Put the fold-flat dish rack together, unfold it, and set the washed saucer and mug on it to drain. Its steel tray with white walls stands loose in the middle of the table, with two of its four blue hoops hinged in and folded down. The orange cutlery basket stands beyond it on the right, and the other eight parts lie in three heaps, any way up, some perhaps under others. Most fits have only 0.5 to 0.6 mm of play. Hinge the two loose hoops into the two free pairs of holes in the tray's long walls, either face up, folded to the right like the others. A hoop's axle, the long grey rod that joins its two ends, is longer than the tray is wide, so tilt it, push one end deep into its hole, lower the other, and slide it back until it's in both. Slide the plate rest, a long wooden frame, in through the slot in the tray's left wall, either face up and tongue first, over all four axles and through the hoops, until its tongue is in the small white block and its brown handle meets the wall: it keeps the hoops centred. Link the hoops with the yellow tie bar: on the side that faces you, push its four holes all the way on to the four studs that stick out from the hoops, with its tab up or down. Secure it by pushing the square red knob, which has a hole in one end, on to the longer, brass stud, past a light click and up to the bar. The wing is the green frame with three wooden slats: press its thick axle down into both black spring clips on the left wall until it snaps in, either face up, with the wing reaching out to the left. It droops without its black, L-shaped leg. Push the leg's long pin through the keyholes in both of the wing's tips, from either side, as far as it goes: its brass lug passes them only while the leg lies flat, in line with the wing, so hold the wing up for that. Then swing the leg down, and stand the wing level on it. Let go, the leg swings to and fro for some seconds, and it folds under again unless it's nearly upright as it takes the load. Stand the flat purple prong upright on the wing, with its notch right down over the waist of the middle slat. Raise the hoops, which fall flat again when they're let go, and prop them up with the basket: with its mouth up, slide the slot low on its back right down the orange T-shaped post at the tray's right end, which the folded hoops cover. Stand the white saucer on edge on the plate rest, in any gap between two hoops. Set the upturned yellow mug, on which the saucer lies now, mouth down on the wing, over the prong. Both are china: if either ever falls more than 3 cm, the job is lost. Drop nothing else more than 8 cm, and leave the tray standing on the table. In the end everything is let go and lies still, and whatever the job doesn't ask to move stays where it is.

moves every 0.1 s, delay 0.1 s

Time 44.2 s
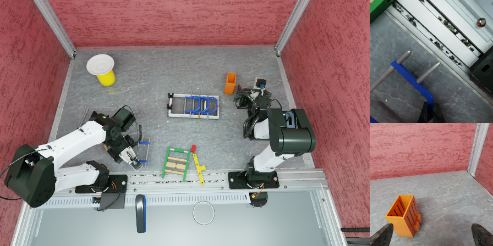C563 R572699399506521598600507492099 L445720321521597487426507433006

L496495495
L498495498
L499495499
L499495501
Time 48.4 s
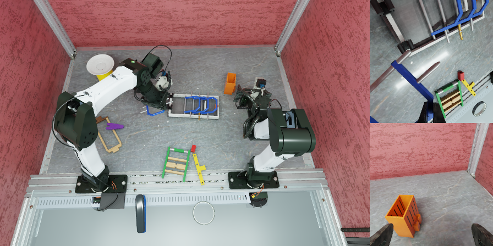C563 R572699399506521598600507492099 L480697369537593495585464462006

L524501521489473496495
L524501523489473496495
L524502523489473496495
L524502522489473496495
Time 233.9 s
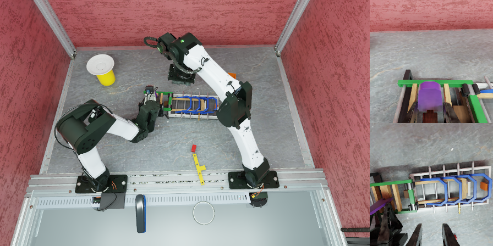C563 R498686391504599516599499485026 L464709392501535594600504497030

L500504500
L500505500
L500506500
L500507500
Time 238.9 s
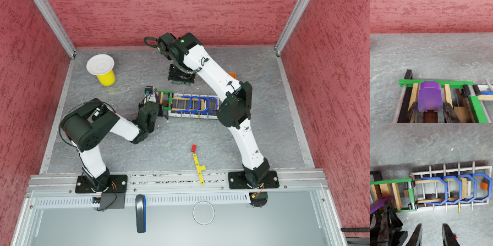C563 R498686391504599516599499485026 L464709393501531595600502498030

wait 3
L501502500499501501500
L501504501
L501505500498502501500
L502506500498502501500
L502507500497502501500
L503508500497502502500
L503510500497503502500
L503511500496503502500
L503512500496503502500
L503513500496503502500
L503514500495503503500
L502515500495503503500
L502515500495503503500
L502515501495503503500
L502515500495503503500
L502515500495503503500
L502515500495503503500
L502515500495503503500
L502515500495503503500
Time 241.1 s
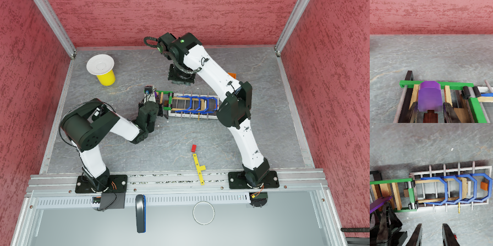C563 R498686391504599516599499485026 L464709393501531595600501498030

L501514499496503503500
L501513498496502503500
L500512497496502503500
L500511496496502503500
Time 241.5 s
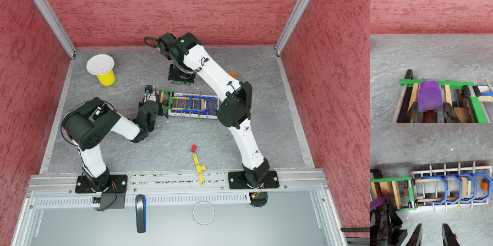C563 R498686391504599516599499485026 L465709394502531595600502497030

L500511496496502503500
L500511496496502502500
L500511496496502502500
L500511496496501502500
L500511496496501502500
L500511496496501502500
L500511496496501502500
L500511496496501502500
L500510496496501502500
L500508497497501502500
L499505498498500501500
L499503499499500501500
L499501500500500500500
L499500500
L499498501501499499500
L499498501
L499498501
L499498501
L499498501
L499498501
L499498501
L499498501
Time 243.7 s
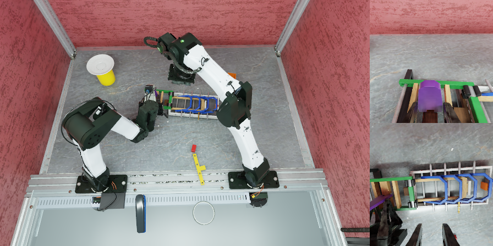C563 R498686391504599516599499485026 L465709395503531595600501497030

L499498500
L499498500
L499498500
L499498500
hold
L500500501500501500500
hold
L500502501500502501500
L500503501
L500504501
L500505500499502502500
L500506500498502502500
L500507499498503503500
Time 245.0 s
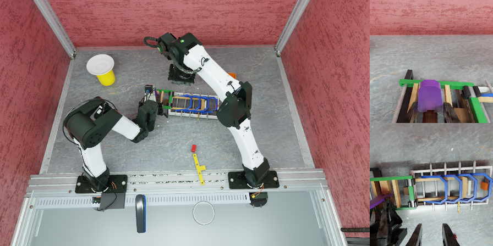C563 R498686391504599516599499485026 L465709395503530595600501497030

L499508499498503503500
L500509499497503503500
L499511498497503503500
L498512498497502504500
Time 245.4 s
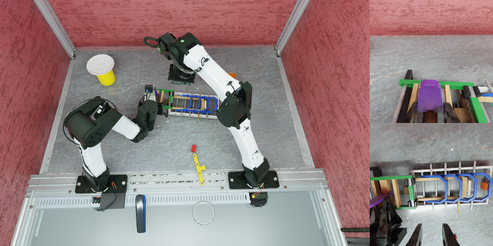C563 R498686391504599516599499485026 L465709396504530595600501496030

L499512497497502504500
L498512497496502504500
L498512496496502504500
L498512496496502504500
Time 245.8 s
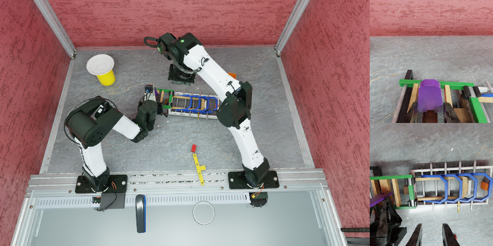C563 R498686391504599516599499485026 L465709396504529596600501495030

L498512496496502504500
L498512496496502504500
L498511496496502504500
L498510496497501503500
L498503497
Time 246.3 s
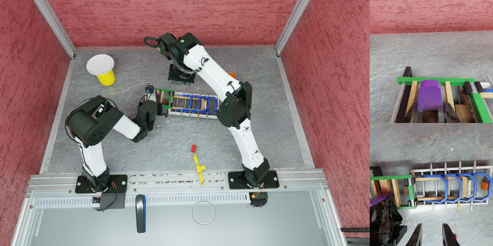C563 R498686391504599516599499485026 L465711396505532595600503493030

L498503497
L498503497
L498503497
L498503497
L498503497
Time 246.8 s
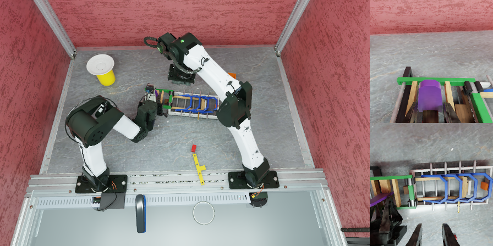C563 R498686391504599516599499485026 L465711396506531595600503493030

L499502498
L499502498
L498502499
L498502499
L498502499
L499502499
L498502499
L498502499
L498502499
L498502499
L498502500
R515500496500504500500 L499501500499499501490
R529500492500507500500 L499500500500500500490
R530498491501508500500
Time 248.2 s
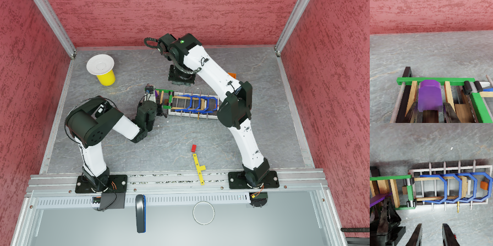C563 R500688390506599514599497484026 L465711395506532595600503493030

R532489495505510503500 L499500501500500500519
R532487496506511504500 L501500500500500500519
R536492491505511503500 L502498501501500499513
R539493492504512502500 L505494504502501497500
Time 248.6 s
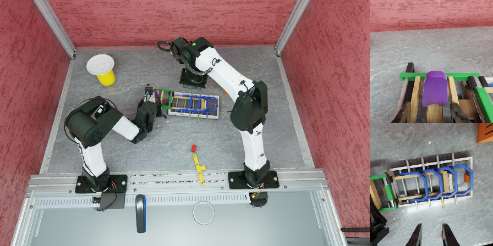C563 R513687385508599512596496474026 L463713394504534594600505494047

R540494492504512502500 L505494504502501498500
R540495492504512502500 L506494504502501498500
R541496490504512502500 L506494504502501498500
R541496489504512502500 L505494503502501498500
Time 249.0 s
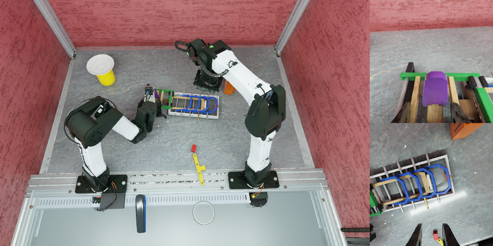C563 R527687382509599512593496462026 L463713394504534594600505494047

R539496489504512502500 L504495503
R539496489503511501500 L504495503
R540497489503511501500 L503495503
R540498488502511501500 L503495502
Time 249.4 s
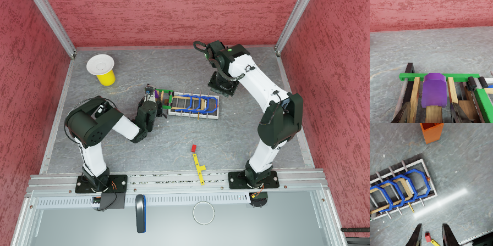C563 R539686379509599512588498452026 L464713395504534594600505494047

R541499487502511500500 L501489492
R541498486502510500500 L500484483
R539499486502509500500 L498479475
R526499491502505500500 L499465474502500498500
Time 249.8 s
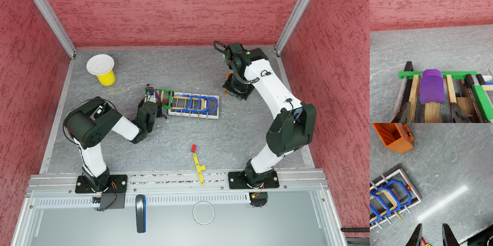C563 R555686375511599511579498439026 L464713391506536593599507491047

R512499496 L498451480503499497500
L497446488504497495500
L504461483499501500500
L513478478494505506500
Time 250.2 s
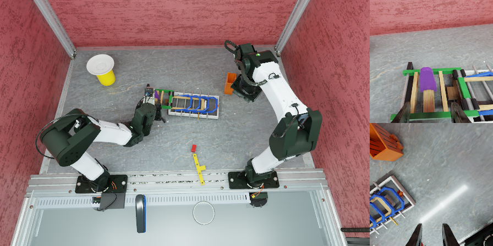C563 R559685374512599512577499436026 L465702384508537592599508488047

L520489472490509509500
L521492470489510510500
L521494470488510510500
L521494470488510510500
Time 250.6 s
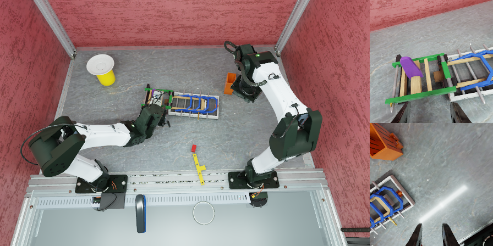C563 R559686374512599512578499437026 L473704375513552584594519473047

L522494470488510509500
L522494470488511509500
L522495470488511509500
L522497470487511510500
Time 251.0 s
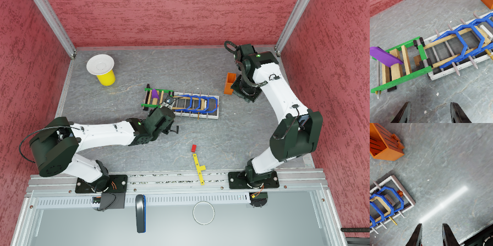C563 R559685374511599513578499437026 L481705365516567573586526457047

L522500469487511511500
L523501468486511511500
L523501468487511510493
L523500468487511510493
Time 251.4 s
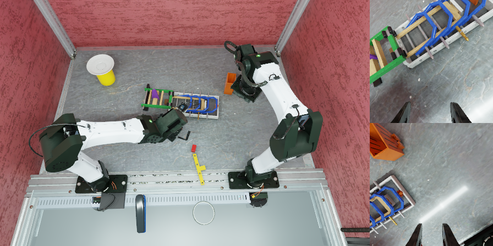C563 R559685374511599513578499437026 L489708355515580558574530440045

L522499468487511510495
L523499468486511511500
L523499468486512511500
L523500468486512511500
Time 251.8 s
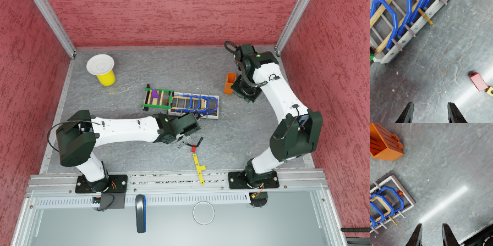C563 R559685374511599513578499437026 L496710347510589544563529428040

L521500467486513512500
L521499466486513512500
L521499466486514512500
L520499465486514512500
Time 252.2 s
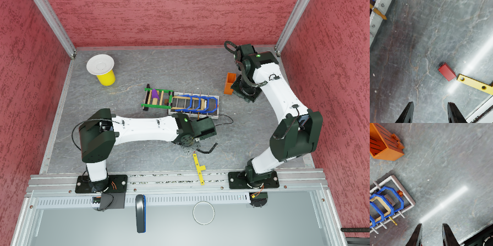C563 R559685374511599513578499437026 L505713336501597526547522415040

L519500465486514513500
L518500465486514513500
L517499467486514513500
L513498470487512512500
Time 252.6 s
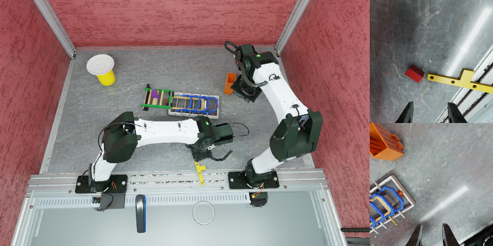C563 R559685374511599513578499437026 L514715326491599511532514406040

L509497475489510510500
L503499480492508508500
L501501485494506506500
L501502489496505504500
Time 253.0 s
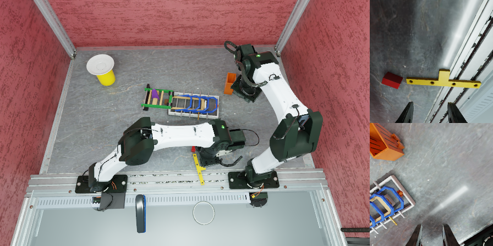C563 R559685374511599513578499437026 L517717319482598502523506403040

L504502492497504502500
L505501493498504501500
L507500493499503500500
L507500493499503500500
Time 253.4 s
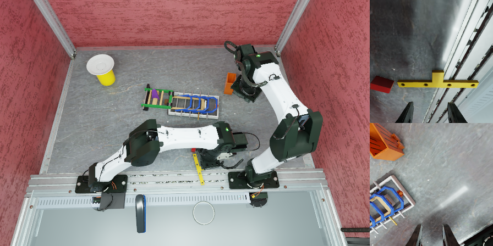C563 R559685374511599513578499437026 L518720317478598499519503402040

L506501494499503500500
L505499496
L504497498
L504495498
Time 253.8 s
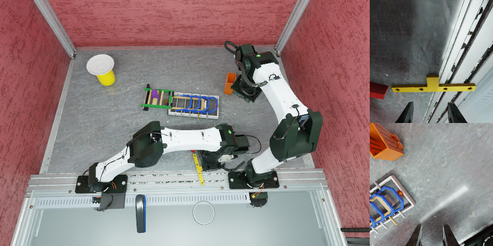C563 R559685374511599513578499437026 L519721316477597498517502402040

L504494499
L504494499
L504494499
L504495499
L502496500
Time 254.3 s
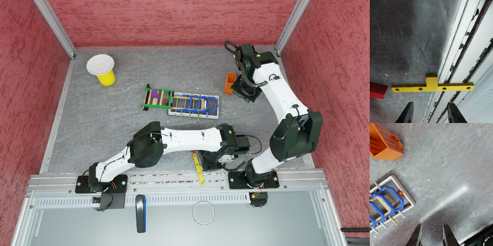C563 R559685374511599513578499437026 L519721316478597498517502401040

L501497501
L500498501
L501498501
L501498501
L500498501
L500498501
L500498501
L500498501
L501498501
L500498501
L501504501500498499500
L501510502500497499500
L501514503500496498500
L502514503500496498500
